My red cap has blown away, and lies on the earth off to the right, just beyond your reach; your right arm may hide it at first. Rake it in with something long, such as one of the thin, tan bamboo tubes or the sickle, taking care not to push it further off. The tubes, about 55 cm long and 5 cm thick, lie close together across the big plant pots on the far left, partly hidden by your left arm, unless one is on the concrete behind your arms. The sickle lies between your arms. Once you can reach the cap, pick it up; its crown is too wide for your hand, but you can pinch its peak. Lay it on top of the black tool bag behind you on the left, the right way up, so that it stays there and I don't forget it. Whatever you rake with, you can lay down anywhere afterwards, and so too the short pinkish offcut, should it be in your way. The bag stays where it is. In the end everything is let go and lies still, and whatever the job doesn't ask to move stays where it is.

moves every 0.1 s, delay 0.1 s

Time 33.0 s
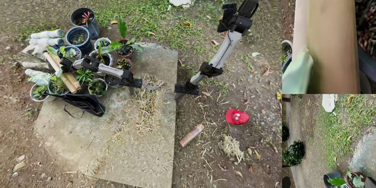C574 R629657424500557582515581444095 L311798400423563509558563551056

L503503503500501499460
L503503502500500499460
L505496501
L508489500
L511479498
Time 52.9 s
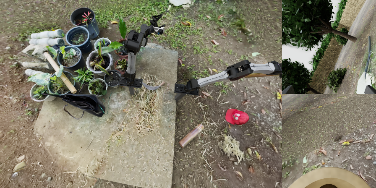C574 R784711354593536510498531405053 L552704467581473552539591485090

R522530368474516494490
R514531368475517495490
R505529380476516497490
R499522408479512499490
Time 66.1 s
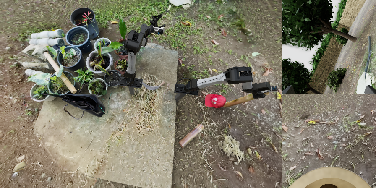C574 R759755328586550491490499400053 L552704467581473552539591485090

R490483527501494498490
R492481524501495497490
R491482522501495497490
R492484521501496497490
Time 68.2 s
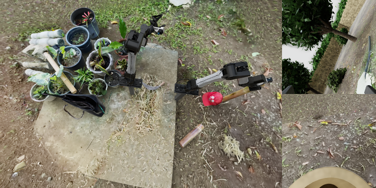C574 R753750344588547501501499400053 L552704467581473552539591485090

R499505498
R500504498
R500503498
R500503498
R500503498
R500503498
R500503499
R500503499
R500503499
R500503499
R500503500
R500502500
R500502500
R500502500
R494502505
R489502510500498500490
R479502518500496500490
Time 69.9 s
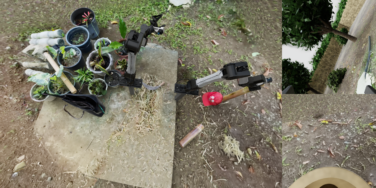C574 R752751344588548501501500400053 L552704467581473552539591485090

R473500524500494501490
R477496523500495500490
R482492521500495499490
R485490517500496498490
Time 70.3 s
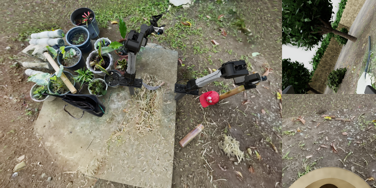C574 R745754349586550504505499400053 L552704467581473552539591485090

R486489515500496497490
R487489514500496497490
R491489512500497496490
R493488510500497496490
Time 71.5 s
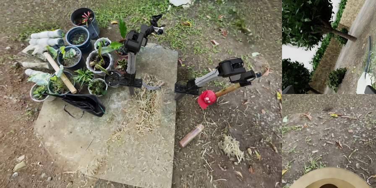C574 R737754356585551508510499401053 L552704467581473552539591485090

R500488505501499496490
R500488505501499496490
R501488504500499496490
R502490502500499496490
R502492501500500497490
R502495499
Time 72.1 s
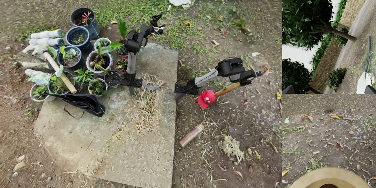C574 R736752357586550509511499401053 L552704467581473552539591485090

R502496499
R501498500
hold
hold
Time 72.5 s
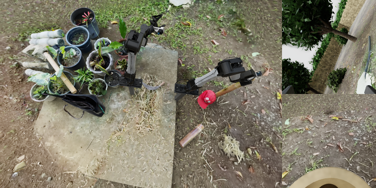C574 R737752357587549510511499401053 L552704467581473552539591485090

hold
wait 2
R500500498503503498490 L501498501497500498500
R499500495505507497490 L501496501493500497500
R498500492510512494490 L502493502488500494500
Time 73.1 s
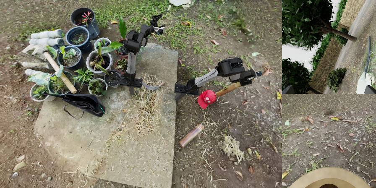C574 R736751357587548509511500401053 L552704467581473552540591484090

R498500488513517492490 L502489502485500492500
R497501488516520491490 L502482502482500489500
R497502489519522491490 L504474500480500486500
R494508500521521492490 L505471498479500484495
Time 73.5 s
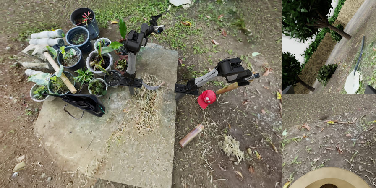C574 R734751355591542502498510400053 L551706470579478557545584470090

R491515510524520493490 L504470498478500483495
R488524521525517496490 L503471499478500484495
R485530527527514499490 L502472499479499484500
R488527520522512500490 L502474499484499487500
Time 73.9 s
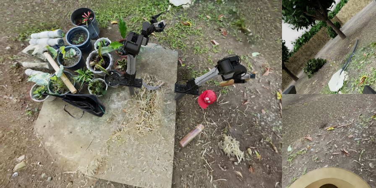C574 R731752361593536496485529405053 L552703470576482563556568453085

R488528518522511501490 L503475498486499487500
R487530517522511502490 L502475498486499487500
R487531517521511502490 L502473497487500488500
R484536520521509504490 L502470495489500487500
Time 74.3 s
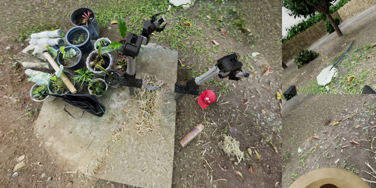C574 R727758370593537497479545413053 L552702471573486567563553443084

R484540522521508506490 L502468495489499487500
R483543521521508507490 L502470494489499487500
R487535512516508505490 L502472495493499490500
R487535512516507506490 L501472494493499490494
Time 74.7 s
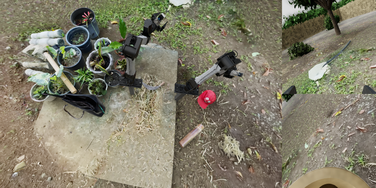C574 R721767379591542502475557422053 L552700470570489571569538438084

R487536513516508507490 L501472494492499489494
R484541518518508509490 L502471493491499488500
R486537515515506508490 L502470493494500489500
R486538518515505509490 L501470493494499489500
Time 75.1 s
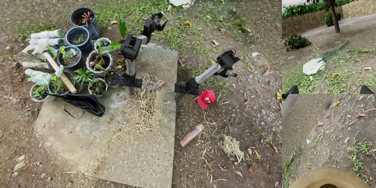C574 R717775385588548505469563429053 L551699470568493573572525436079

R486539518516506510490 L501470493493499488500
R484543521517506512490 L501469492492499487500
R486539518515505511490 L501469492495499489500
R483542517514504513490 L500469492495499489495
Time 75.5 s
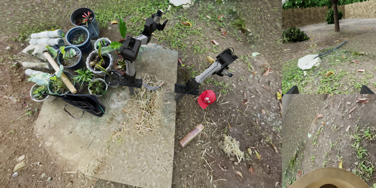C574 R712782392585552509465569437053 L551698470565496576575511435079

R481546517514504515490 L500470491493498488495
R478551519514505517490 L500470491492498487500
R480545516512504515490 L501470491495499489500
R477546516512503516490 L500469491495498488500
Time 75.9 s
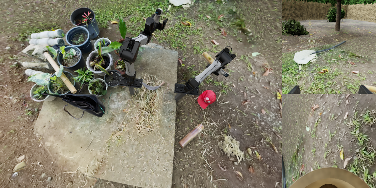C574 R708790398580558514458571444053 L550697468563499578578498437075

R476548516512503518490 L499470491494498488500
R474552518512504519490 L499470490492498487500
R477546514510503517490 L499469491495498489500
R473547513509503518490 L499470490495498488500
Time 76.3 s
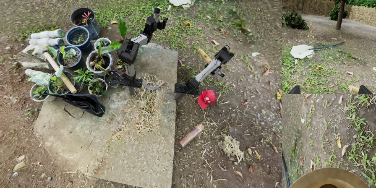C574 R703799404573565520451571450053 L549696467560503580579484441075

R470549514509502520490 L498471490494498488500
R468553516509502521490 L498471489493497487500
R472548511508502519490 L499471490496498488500
R468549511507502520490 L498470489496498488494
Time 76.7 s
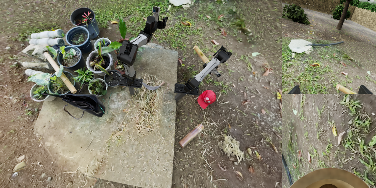C574 R698807410566571526444569454053 L548695466558506581579471446075

R466551511506501521490 L497471489495497487494
R463554513506501523490 L497471487493496486500
R466548509505501521490 L498470489496497488500
R463549506504501522490 L497471489496497488500
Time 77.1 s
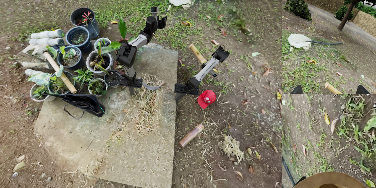C574 R692816416557576532437565457053 L547694464555509583578459453070

R460552506504500523490 L496472489495497487500
R458556508504500524490 L495472487493496486500
R461550504502500522490 L497471488496497488500
R460552501501500523490 L496471487496497488500
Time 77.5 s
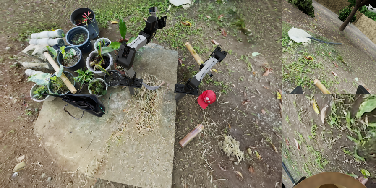C574 R686825421547581537431559458053 L545693462552512585576448461070

R460556499501500524490 L495472487495496487500
R459562498501500525490 L494473485493495486500
R460567491501501527490 L493472484493494485494
R461569483500502529490 L492472484493494484494
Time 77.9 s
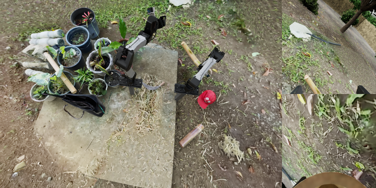C574 R682835425537584540425552459053 L544692459549516586572437471068

R464569479500503529490 L491474484493494484500
R467568475500504530490 L490475485492494484500
R469567471500505529490 L490476485493493484500
R467569468499505530490 L490475484493493484500
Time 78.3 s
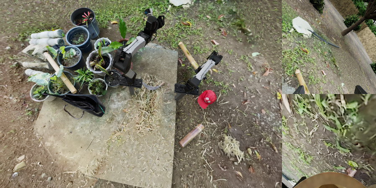C574 R680849425525586544418543462053 L541691455545520587565426483064

R463556469497504526490 L494477487496495488500
R462545470495503523490 L496478490499497491500
R460548467494503523490 L494478489498496490495
R461559465494503525490 L492478486496495488495
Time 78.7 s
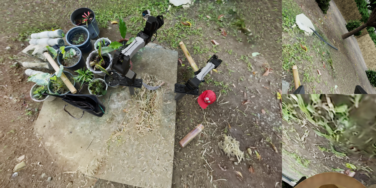C574 R681858424517587547413535467053 L539691453541523588559419493063

R458556465494502525490 L493476486498496489500
R454546462492502523490 L495474489501498491500
R452548460491502524490 L495476489500497491500
R455545463491501522490 L497479491501498493500
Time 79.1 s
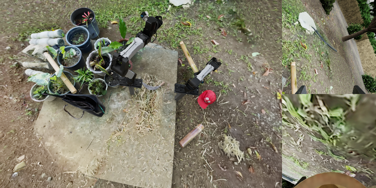C574 R682865424512586550410531469053 L537690450539525589553415501060

R454543463491500521490 L497478492502499494500
R450550458489501523490 L492476487499496489500
R451547458488501522490 L493476488500496490500
R451545458488501521490 L495475489501497492500
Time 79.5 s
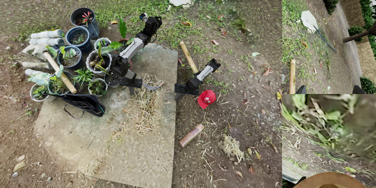C574 R682869424509585552409528471053 L535691449537528589549413506060

R449538458487500520490 L498476492503499494500
R451535459487500519490 L499479494504500496500
R451535459487500518490 L500480495504500497500
R451535459487500518490 L500480495504500497500
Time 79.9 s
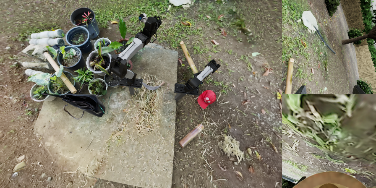C574 R682871424508585552408526471053 L534689448536528589546412509060

R451548455486501521490 L494480489500497491500
R455544458486500519490 L493485490499497492495
R458545458484500518490 L487492486494493489495
R460543458482500518490 L484499485490490487500
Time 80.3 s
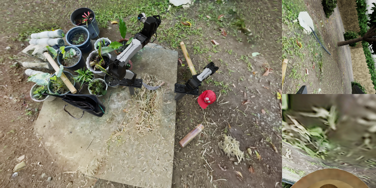C574 R679878420503586551405519475053 L533684445536524590539408509057

R466541462483499516490 L481503481487488484500
R466537463483499516490 L479503481487488483500
R465530463484498515490 L482504486489489487500
R464523465485498514490 L484505489491490489495
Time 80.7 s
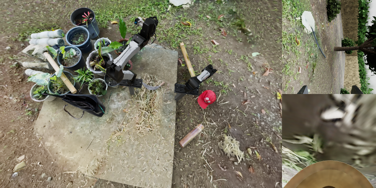C574 R678886417499588548404512476053 L528682439531527591523405520056

R465518467486497512490 L488507491492492491495
R467515470487497511490 L489508491492493492500
R468515471488497510490 L490506492494494493500
R468515471488497510490 L491505493494495495500
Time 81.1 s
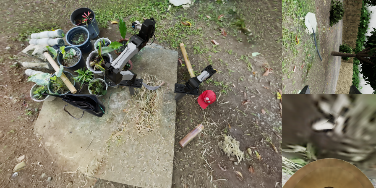C574 R677887416498589546403510477053 L524683435527530592511405528052

R468515471488497510490 L492504494495495495500
R469514473488497510490 L493504494495495495500
R471513475489497509490 L494504495496496496500
R474511478490497508490 L496504497497497498500
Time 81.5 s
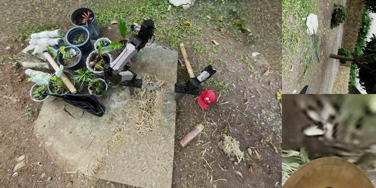C574 R675888414496590544403507477053 L522683433524532591504405532052

R478509482492497507490 L498503499
R484505489495497505526 L499503500
R491502496497497503526 L500503500
R497499501499499502523 L500502500
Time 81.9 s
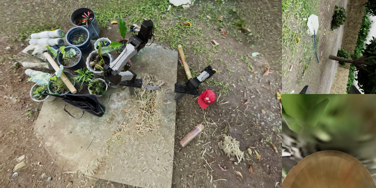C574 R669891408488593536404499472067 L521683432523533591502406534052

R508496507502504500500
R511496508503506499500
R511496508503506499500
R511496508503505499500
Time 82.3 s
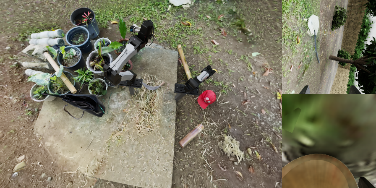C574 R667892407486593534405497469078 L521683432523534591502406534052

R510496508503504499500
R509497507503503498500
R506497505502502499500
R504498504
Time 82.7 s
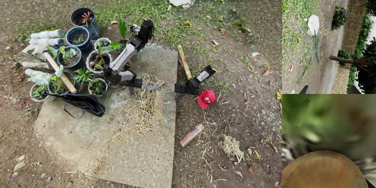C574 R668892408488593535404498473078 L521684432523534591502406534052

R502498502
R502498502
R502499501
R501499501
R501499501
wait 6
R501487498
R502475496
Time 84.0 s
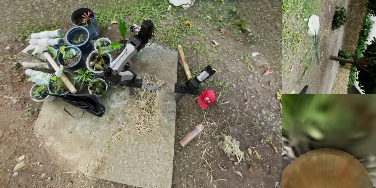C574 R668891408488592536404498473078 L521684432523534591502406534052

R506455493
R514442494502500495500
R518436487502500491500
R519438480501501487500
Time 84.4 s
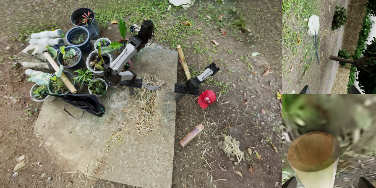C574 R665881403484593533404493475078 L521684432523534591502406534052

R517447466499502483500
R515455455496503480500
R517469453495503479500
R519479456495502480500
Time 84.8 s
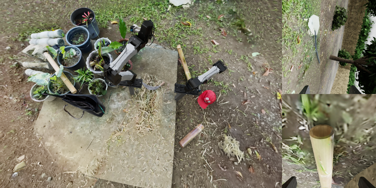C574 R665860391495594532402502479078 L521684432523534591502406534052

R523484460495502479500
R524487475497500482500
R524489474496500482493
R525493469495500482493
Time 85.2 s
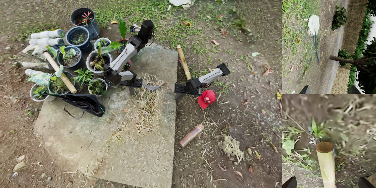C574 R667857378508596528402513483077 L521684432523534591502406534052

R522494460494501482500
R516496464494501485500
R512499462493501486495
R507502460493500486495
